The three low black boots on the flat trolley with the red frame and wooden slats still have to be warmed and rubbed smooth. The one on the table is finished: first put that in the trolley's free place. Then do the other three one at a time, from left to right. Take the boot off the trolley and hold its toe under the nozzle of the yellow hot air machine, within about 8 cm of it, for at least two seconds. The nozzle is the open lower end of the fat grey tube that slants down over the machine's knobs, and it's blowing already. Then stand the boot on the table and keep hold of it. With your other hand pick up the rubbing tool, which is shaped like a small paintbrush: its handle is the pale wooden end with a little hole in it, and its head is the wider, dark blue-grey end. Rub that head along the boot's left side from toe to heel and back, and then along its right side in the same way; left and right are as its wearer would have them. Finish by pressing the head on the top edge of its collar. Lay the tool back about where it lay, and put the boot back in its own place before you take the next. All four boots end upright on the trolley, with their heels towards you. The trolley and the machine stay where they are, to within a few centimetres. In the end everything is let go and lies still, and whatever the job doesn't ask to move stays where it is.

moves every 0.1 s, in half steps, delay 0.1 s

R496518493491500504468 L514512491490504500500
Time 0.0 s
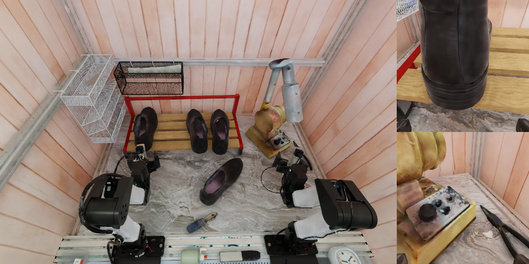C551 R612691371535519592594499465093 L436694376485523596599500516092

R489536485480500506468 L529524482481508502500
R481546475473500510483 L553522469475516502500
R473548469470500513500 L571516462473522502500
R463548458468502515500 L590506452473530502500
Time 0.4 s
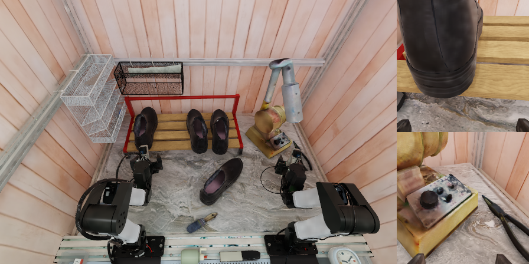C551 R610695369533527591594498467061 L441696373490530595599502510092

R458552451463502518500 L602504444471534501500
R455548446461502517500 L611494440471538501500
R458544443463504518500 L615484439471540499500
R458536443463504518500 L617466442474540498500
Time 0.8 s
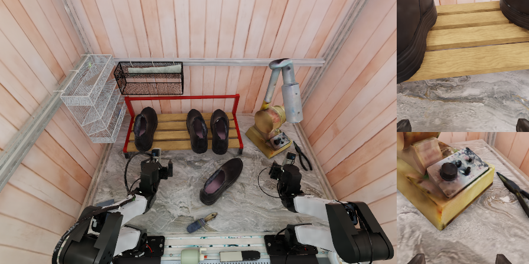C551 R601699363526542587596501471061 L458693365508540591599503490092

R458528445463504518500 L617456442476540496500
R456522442463504518500 L616452435474540496500
R456522436463506518500 L613454431474540496500
R456522428458506519500 L612450426472540497500
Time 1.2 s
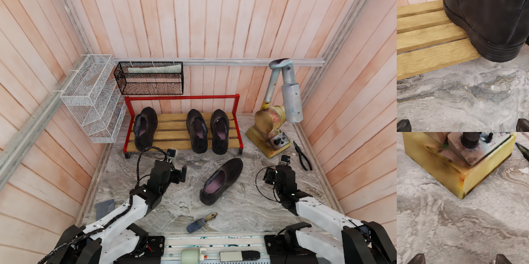C551 R591702356517557581597506475061 L478685356529547583594499467092

R457518422456508518500 L609448423474540498500
R457512414455508518500 L608454419473540502500
R455510407452508519500 L606466417473540508500
R452506394446510520500 L601498422476542521500
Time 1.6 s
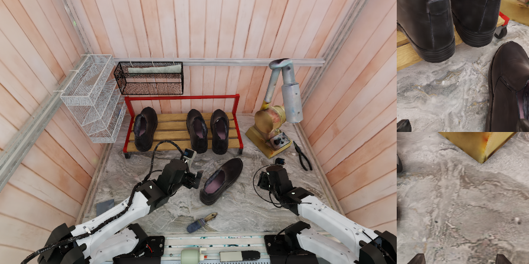C551 R581702347508572569596512476061 L498676345547555569584494447092

R450502385441512521500 L593520428480542530500
R440494374438514520500 L583530456490532526500
R437492368434514517500 L576526483496526516500
R436488363431516514500 L549524503500514508500
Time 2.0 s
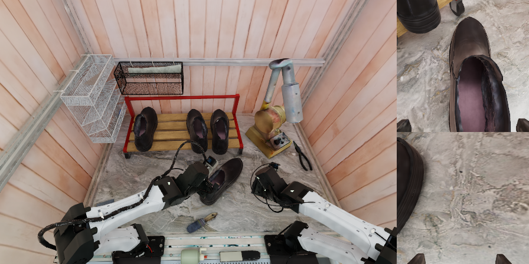C551 R568700333497586550595518475061 L513681334552568552572498431092

R439484362432518510500 L532520512499508504500
R441478360431518504500 L524498510502504499500
R441476360430516500500 L520484509503504495500
R445472368433514494500 L519474507506504491500
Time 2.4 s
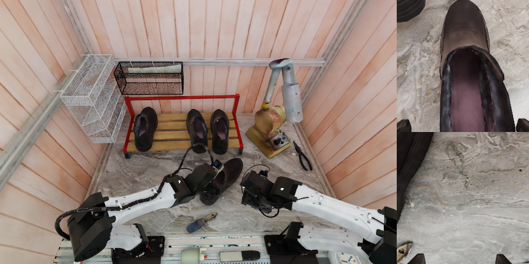C551 R552696314489597522594518469061 L516688335548573548570501429092

R448472374438512491500 L519472507506504491500
R460474394447510489500 L517474506504504491500
R468476410454508487500 L515474506504504493500
R482482436466506486500 L513476505504502493500
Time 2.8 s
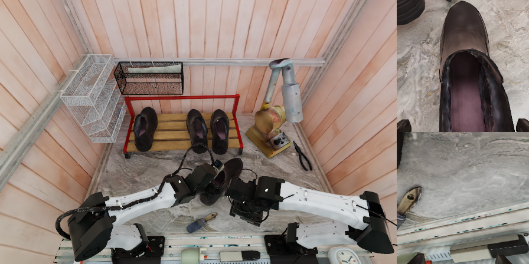C551 R539691298487599496593511465061 L517688335549572548570501428092

R488486454477504486500 L512480503503502495500
R505492470486502488500 L506488501
R515496481490502489500 L502494500
R522498487493502488500
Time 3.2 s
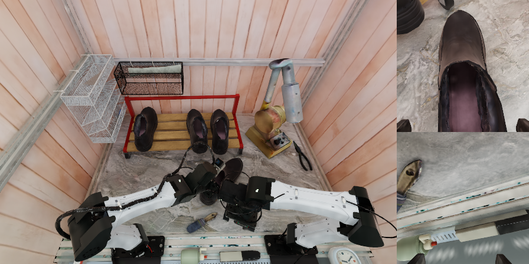C551 R534690293488598487593507464061 L518685336551571549569500428092

R521498489495502488500
R521498489495502488500
R521498491497502489500
R518498492497502489500
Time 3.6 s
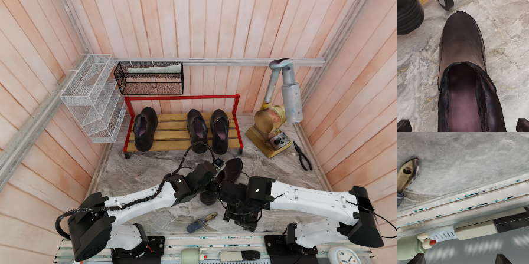C551 R535690292489598486593505463061 L518685336551570549569500428092

R514498493498500491500
R509500496
R505500497
hold
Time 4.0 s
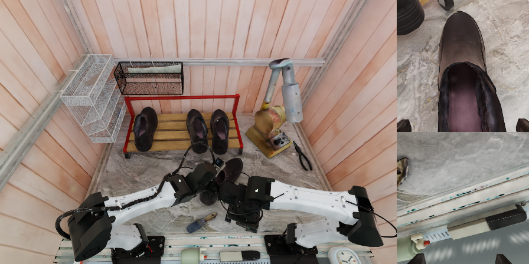C551 R537689291493598484593501463061 L518685336551570549569500428092

hold
hold
hold
L520504513503502495500
L541508524507506489500
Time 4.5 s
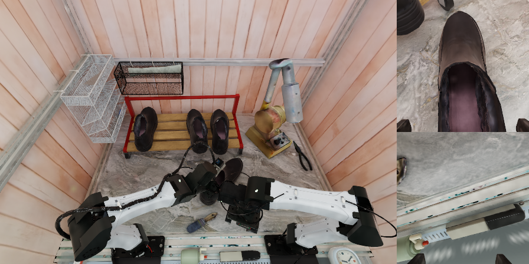C551 R537689291493598484593500463061 L518685336551570549569500428092

L548530530506506493500
L546552532500504500500
L529554525497502503500
L518544521497500505500
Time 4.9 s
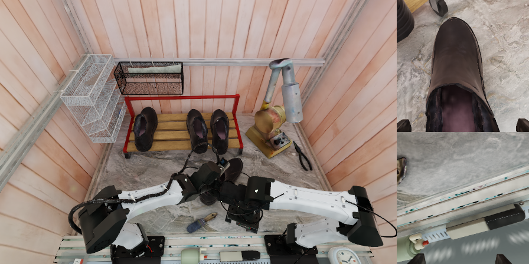C551 R537689291493598484593500463061 L524690339554569548567500426092

L509526514
L506516510
L502512507500500500460
L501514506500500502460
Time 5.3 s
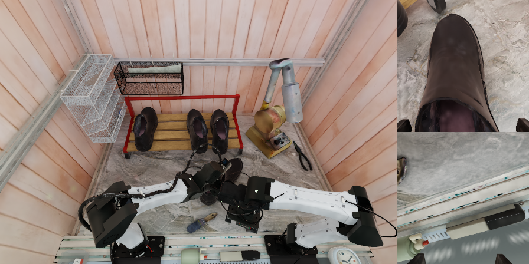C551 R537689291493598484593500463061 L526693340553570548567500426083

L499514506500500502460
L501514502498500501460
L501514502500500502460
L502514500500500502460
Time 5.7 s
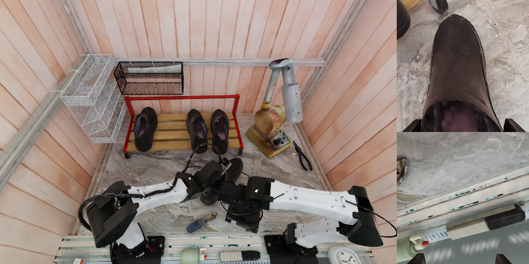C551 R537689291493599484593501463061 L525692341553570549568500426070

L493500496496500507490
L485486492493500511490
L495462497497500505490
L501438502502500499490
L503442505505500495490
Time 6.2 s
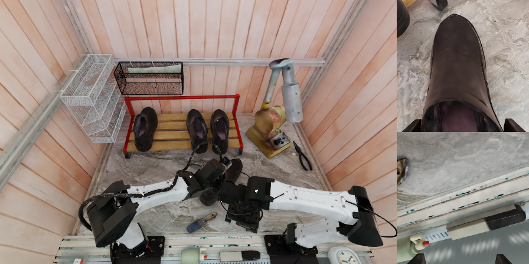C551 R537689291493599484593501463061 L525692340550573546567501426070

L506446508506500491490
L508448508509500490490
L508450510509500490490
L508450510509498488490
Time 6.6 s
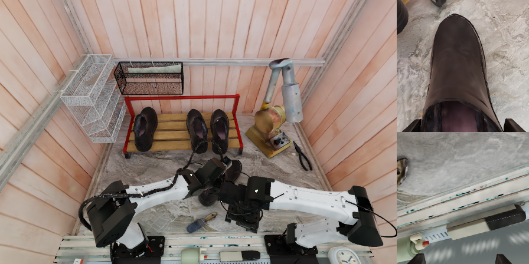C551 R537689291493599484593501463061 L525691340549575545567501426070

L508450510509498488490
L508452510509498488490
L510452511509498488490
L511458513509498488490
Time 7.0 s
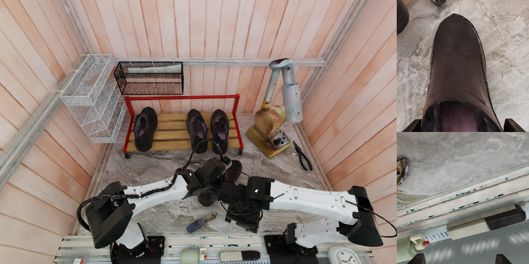C551 R537689291493599484593501463061 L524689339550574545567500425070

L510472511508498492490
L504490507505498495490
L504498507
L502500507
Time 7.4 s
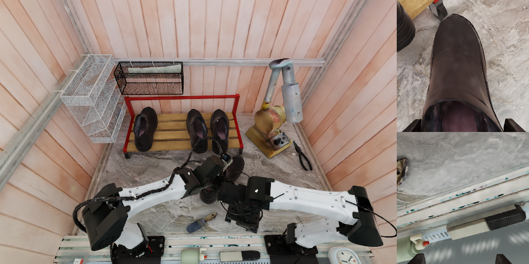C551 R537689291493599484593501463061 L525685340552571547567500425070

L503502505
L501504504
L500506502
L498508500
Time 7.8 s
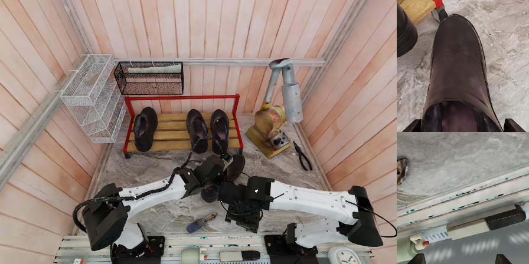C551 R537689291493599484593501463061 L526684341553569548567500426070

L497510497
L497510497
L497510497
L497510497
L497510497
L497510497
L497510497
L499508498
L500506498
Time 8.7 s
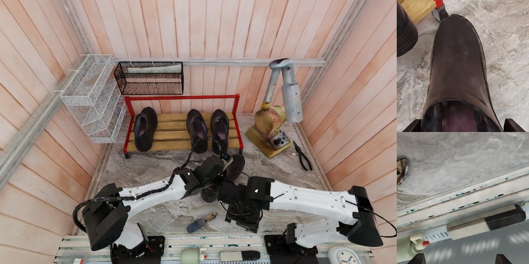C551 R537689291493599484593501463061 L526684341553570548567500426070

L500502500
hold
L480502479491506504490
L459502455482512506490
L418492437481508512490
L385478423482502516490
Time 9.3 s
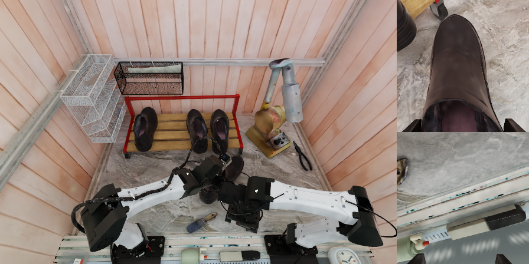C551 R537689291493599484593501463061 L523685339553572545566498425070

L363462428488490518490
L355458436491480519490
L348466449493468521490
L340476455490460522490
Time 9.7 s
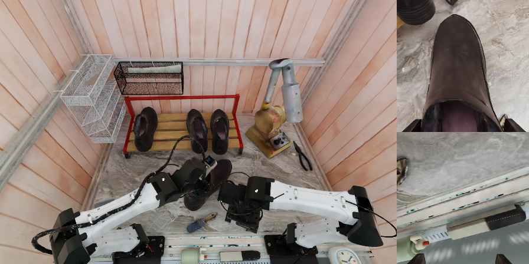C551 R537689291493599484593501463061 L506674330550573547570499428070

L341476468489454522490
L343468479489448518490
L371444514500444510490
L397420545510442500490
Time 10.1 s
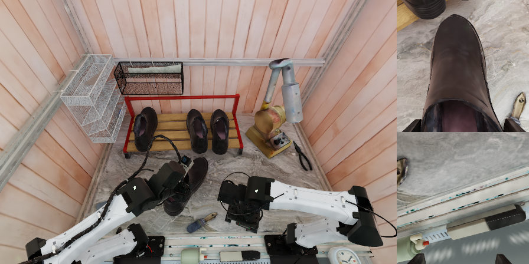C551 R537689291493599484593501463061 L484669327535576555584501446070

L428414587515442496490
L448418615518444494490
L465438629514450495490
L477448637514456495490
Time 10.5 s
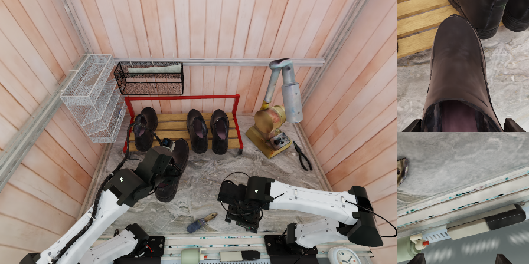C551 R537689291493599484593501463061 L473657341518571568596501473070

L484454628512462495490
L482448617514466495490
L484446601515472496490
L483452586515476497490
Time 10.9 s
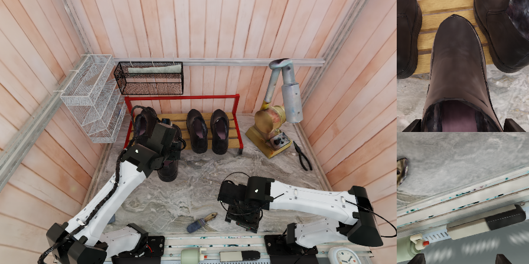C551 R537689291493599484593501463061 L470655360505570571600501492070

L484462566511482498490
L485468552508484500490
L488472532506488499490
L492474517506492499490
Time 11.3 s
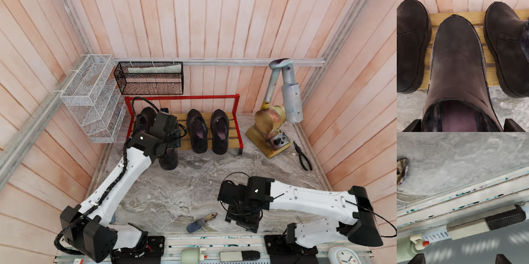C551 R537689291493599484593501463061 L469653371500569573600501500070

L492474508506494499490
L492474506506494499490
L492472506506494499490
L492474506506494499490
L492478506506496501490
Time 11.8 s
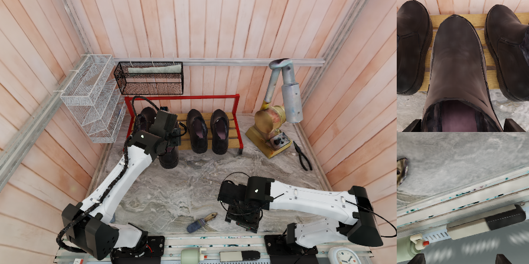C551 R537689291493599484593501463061 L469652372499568574600500501070

L493490502
L496500501
hold
hold
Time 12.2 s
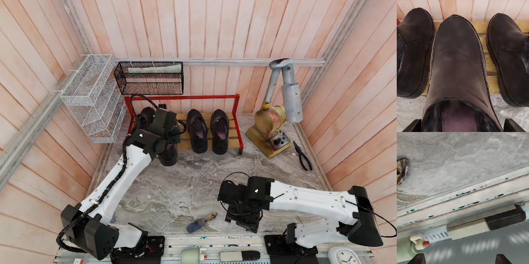C551 R537689291493599484593501463061 L468649372498566575600500503070

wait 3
L506506518500502498490
L511510540501506496490
L509520564499504498490
L511526581499506496490
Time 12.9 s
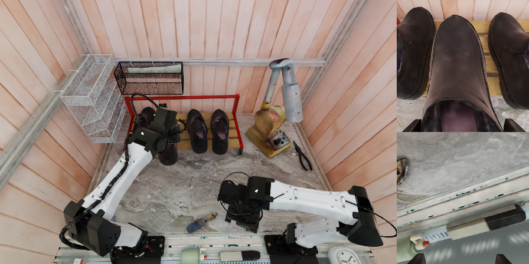C551 R537689291493599484593501463061 L468651375496567574600501504070

L512526587501504496490
L512524587502500499490
L516516588507500504490
L522510590510498509490
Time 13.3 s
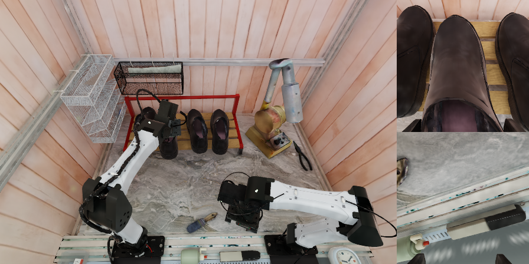C551 R537689291493599484593501463061 L467658388494570571600503506070

L516498563513500507490
L514500561514502503490
L516506563513506499490
L516502553511506497490
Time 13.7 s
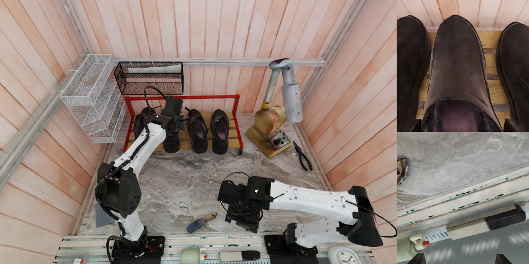C551 R537689291493599484593501463061 L470662399491569572600506507070

L511516550506508493490
L507528539500512490490
L496524534499512487490
L485518529499510487490
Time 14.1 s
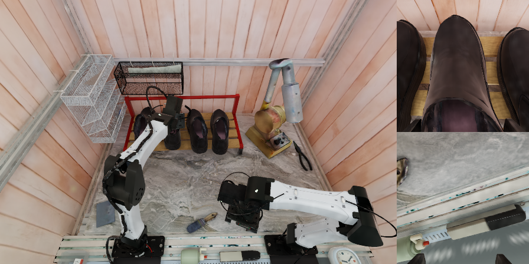C551 R537689291493599484593501463061 L469667406492569572600505506070

L493512521500508490490
L504508517504508491490
L518518512502510492490
L523532508499510494490
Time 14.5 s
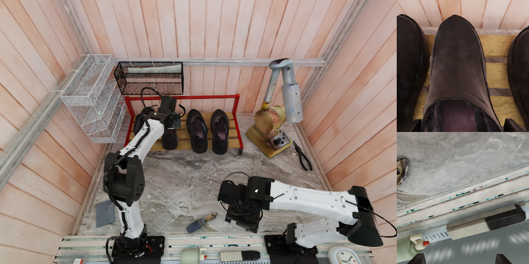C551 R537689291493599484593501463061 L465671408494571570600502507070

L519542498493510496490
L514550491488508497490
L515544487488508497490
L514540485490508498490
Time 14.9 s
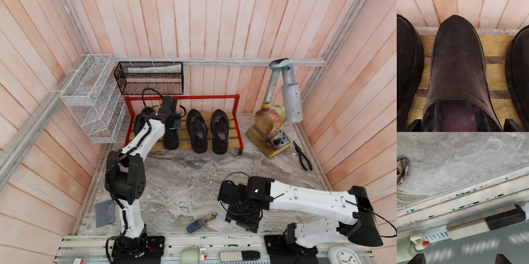C551 R537689291493599484593501463061 L466673410495571570600502506070

L514538485490508498522
L514538485490508498522
L514538485490508498520
L510548474484508498500
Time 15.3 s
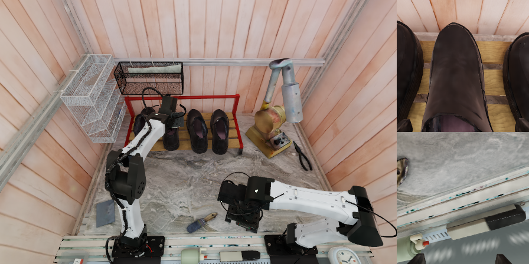C551 R537689291493599484593501463061 L466671412496568573600500506091

L509556469479508501500
L508556467479508501500
L505530460483506502500
L499502452487502501500
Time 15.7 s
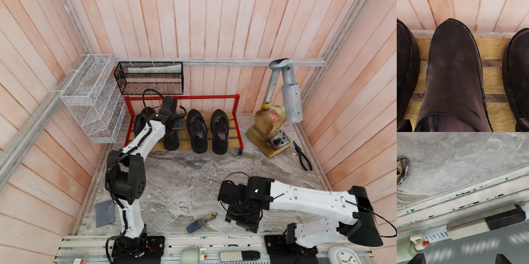C551 R537689291493599484593501463061 L467674410497570571600500504091

L497468444494500501500
L498438438
L502420439504500499500
L503422443
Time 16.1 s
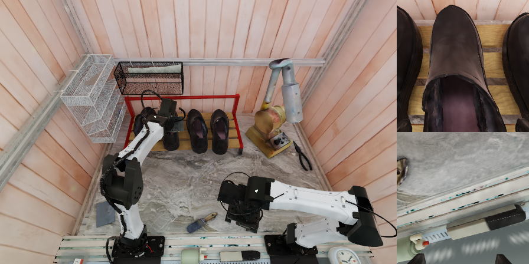C551 R537689291493599484593501463061 L466671403498572569600501503091

L486438464506502499500
L467448484511502498500
L440456494515502497500
L419466495517502498500
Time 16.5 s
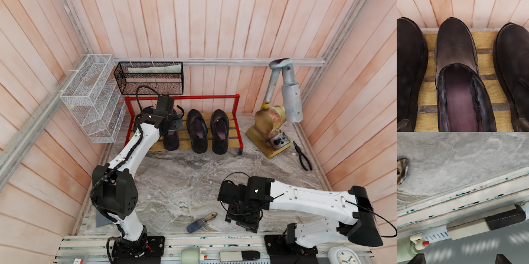C551 R537689291493599484593501463061 L465661398500569572600500501091

L422474498516502500500
L428474499516504500500
L432474500518506500500
L429476497518504500500
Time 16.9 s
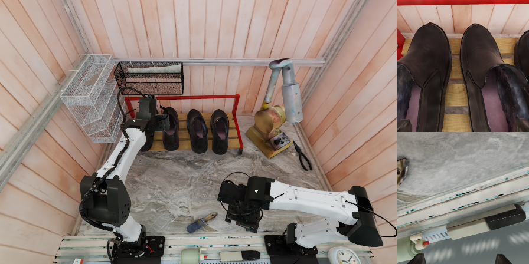C551 R537689291493599484593501463061 L451659397498565576600500503091

L427478495518502500500
L437478497516502500500
L447480499516502502500
L459484509514500501500
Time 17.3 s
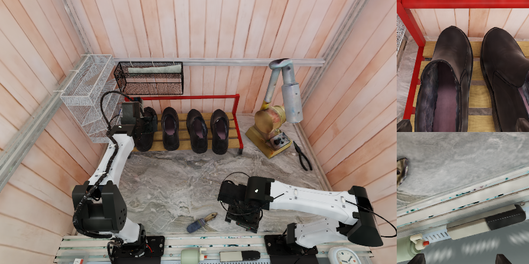C551 R537689291493599484593501463061 L438658395496561579600500505091

L468490513512500501500
L475490517510500500500
L478494515508500500500
L487498513506500499500
